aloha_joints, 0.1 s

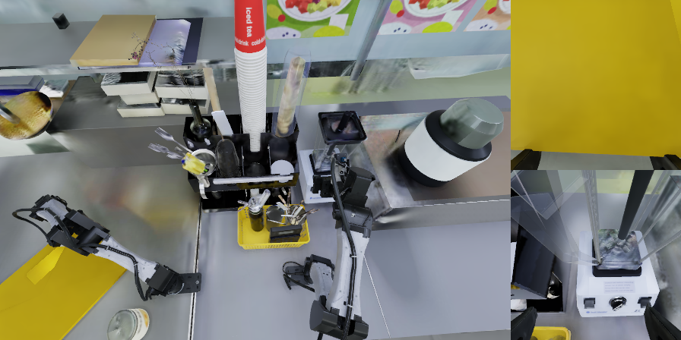R joints -20 53 66 -49 -14 -11, 278 -322 318, 83 -2 -56, -2 -100 1, 92. L joints 59 145 125 -72 -2 -83, 246 682 15, -5 0 -100, 62 78 -3, 91. Camera -85 -48 974, 53 -3 -85, -6 -100 -1
[1.023, 2.531, 2.182, -1.252, -0.033, -1.449, 0.99, -0.343, 0.930, 1.151, -0.851, -0.253, -0.188, 1.00]

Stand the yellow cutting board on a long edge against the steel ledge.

[1.108, 2.543, 2.204, -1.238, -0.128, -1.403, 0.99, -0.343, 0.930, 1.151, -0.851, -0.253, -0.188, 1.00]
